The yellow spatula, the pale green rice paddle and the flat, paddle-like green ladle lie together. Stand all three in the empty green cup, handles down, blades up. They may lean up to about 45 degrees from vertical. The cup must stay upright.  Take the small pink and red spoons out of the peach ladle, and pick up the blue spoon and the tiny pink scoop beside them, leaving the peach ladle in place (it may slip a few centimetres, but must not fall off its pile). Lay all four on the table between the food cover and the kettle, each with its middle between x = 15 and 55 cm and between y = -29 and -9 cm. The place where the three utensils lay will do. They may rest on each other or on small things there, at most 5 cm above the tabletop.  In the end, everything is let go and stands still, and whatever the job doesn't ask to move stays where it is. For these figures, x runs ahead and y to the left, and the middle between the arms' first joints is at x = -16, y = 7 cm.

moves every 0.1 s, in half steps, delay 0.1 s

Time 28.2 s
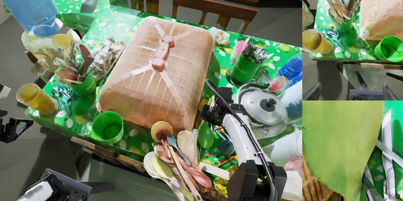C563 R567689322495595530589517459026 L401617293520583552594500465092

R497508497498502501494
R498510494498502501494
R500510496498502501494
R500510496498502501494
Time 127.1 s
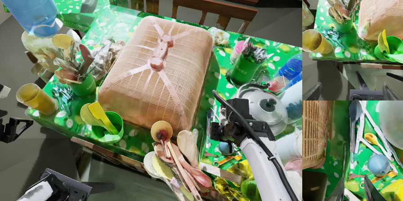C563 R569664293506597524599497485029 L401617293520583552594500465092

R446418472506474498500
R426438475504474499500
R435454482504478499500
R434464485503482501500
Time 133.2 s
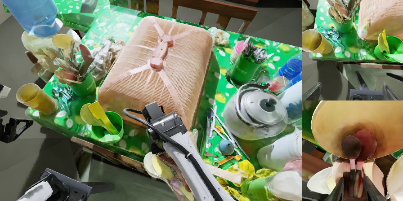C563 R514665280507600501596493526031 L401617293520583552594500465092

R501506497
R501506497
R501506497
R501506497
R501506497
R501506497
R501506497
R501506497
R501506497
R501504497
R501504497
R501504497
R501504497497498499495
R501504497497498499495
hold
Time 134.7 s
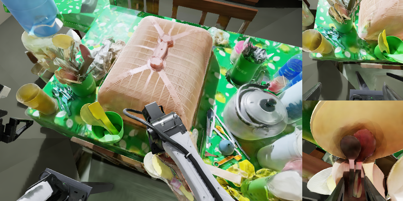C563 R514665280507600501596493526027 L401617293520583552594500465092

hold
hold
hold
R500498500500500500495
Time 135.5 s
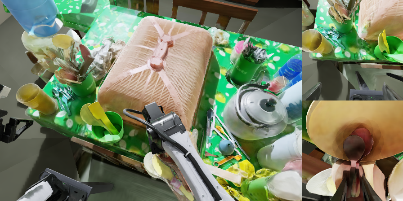C563 R514666280508600501596493526022 L401617293520583552594500465092

hold
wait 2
R500500500500500500495
R500500500500500500495
R500500500500500500495
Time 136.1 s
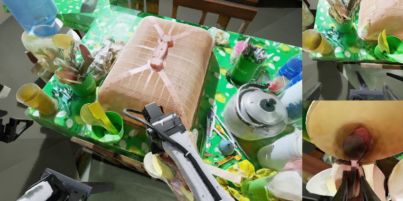C563 R514666280508600501596493526018 L401617293520583552594500465092

R500500500500500500495
R500500500500500500495
R500500500500500500495
R500500500500500500495
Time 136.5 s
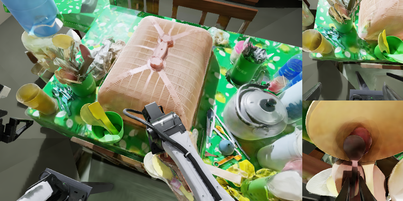C563 R514666280508600501596493526013 L401617293520583552594500465092

R500500500500500500495
R500502500500500500495
R502502499500500500495
R502502499500500500495
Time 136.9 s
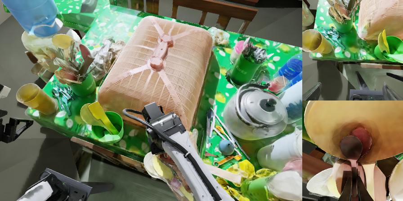C563 R514666280508600501596493526007 L401617293520583552594500465092

R502502499500500500495
R502502499500500500508
hold
hold
hold
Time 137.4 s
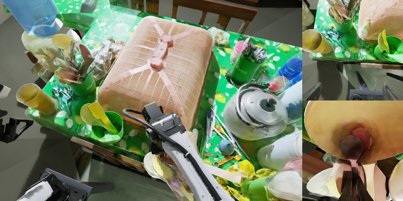C563 R514666280508600501596493526007 L401617293520583552594500465092

R502492499503500501500
R501482497505500502500
R503458497510500505500
R503436497516500509500
R510418498521502511500
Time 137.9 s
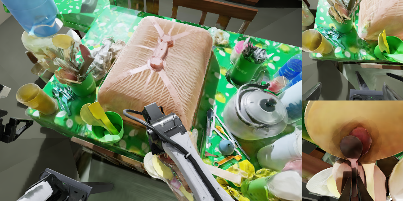C563 R514665279507600501596493526007 L401617293520583552594500465092

R518406502524504512500
R539412506526508511500
R559426507523512510500
R583444510521518509500
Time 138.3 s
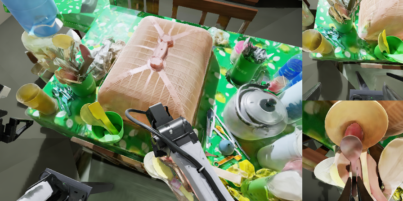C563 R517656278503599510597495524007 L401617293520583552594500465092

R591454514518518508500
R583462510515516505500
R581466509513516506500
R583470510513516506500
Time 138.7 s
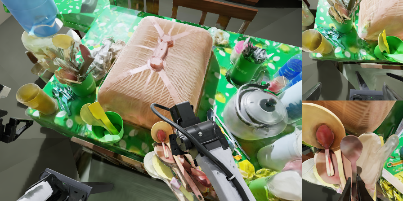C563 R531653280503599515599495514007 L401617293520583552594500465092

R588470511513518506500
R563468508513512506500
R561470508513510506500
R568470510515512505500
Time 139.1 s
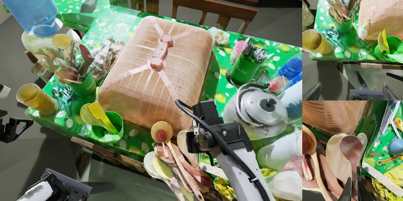C563 R543653281504599517600495504007 L401617293520583552594500465092

R585472510515516505500
R560470506513512506500
R557480508513512506500
R560488511513514506500
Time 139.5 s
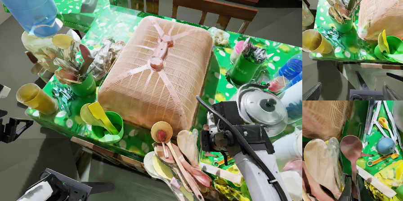C563 R556653282506598519600495495007 L401617293520583552594500465092

R561490508510514505500
R559504509509514505500
R555520515509514505500
R540516510507512506500
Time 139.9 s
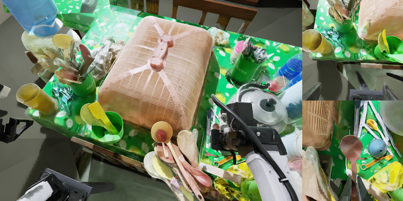C563 R566656284506597521599496487007 L401617293520583552594500465092

R530534510504512505500
R521554515502512506500
R517554511498510505500
R514564509496512506500
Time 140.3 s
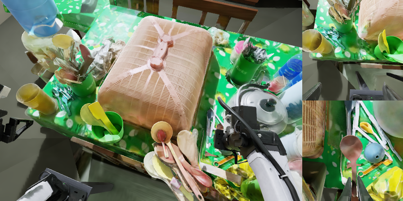C563 R570664285507597523598497482007 L401617293520583552594500465092

R510568515498514505500
R510568513498516505500
R510566509496516506500
R510556509498514505500
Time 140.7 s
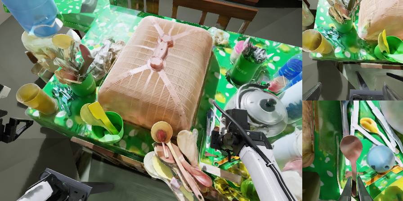C563 R571676287507598520598497478007 L401617293520583552594500465092

R510546509500512504500
R509534507500510504500
R509526507499510503500
R510522509501510502500
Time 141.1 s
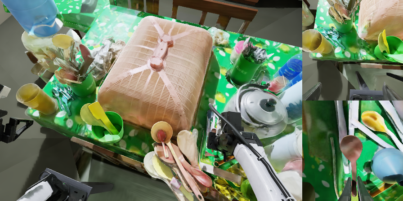C563 R571684287507598518597498475007 L401617293520583552594500465092

R510520509501508504500
R509518505501508504500
R509518505501506504500
R509512507501506502500
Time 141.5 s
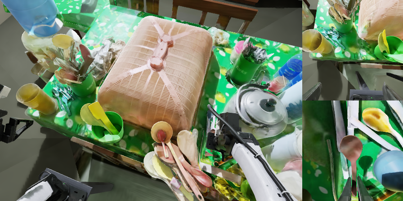C563 R571687288507598518597498474007 L401617293520583552594500465092

R509512507501506502500
R509512507503506503500
R509510507503506503500
R509506505501506504500
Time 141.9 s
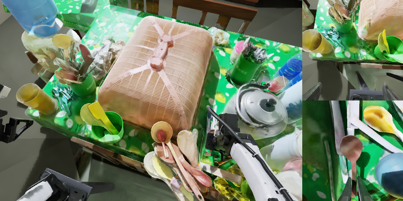C563 R571690288507598518597498474007 L401617293520583552594500465092

R509502507501506502500
R509500507501506502500
R509498507503506503500
R507496508503506503500
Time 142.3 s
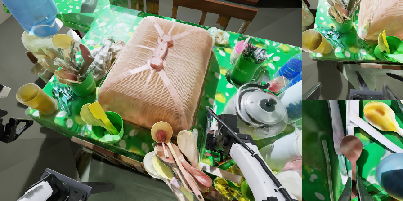C563 R571691287507598517596498474007 L401617293520583552594500465092

R507496508503506503500
R510496509503506503500
R510496509503506503500
R510496509503506503500
R510496509503506501500
R510496509503506501500
R507496508503506501500
R506496509
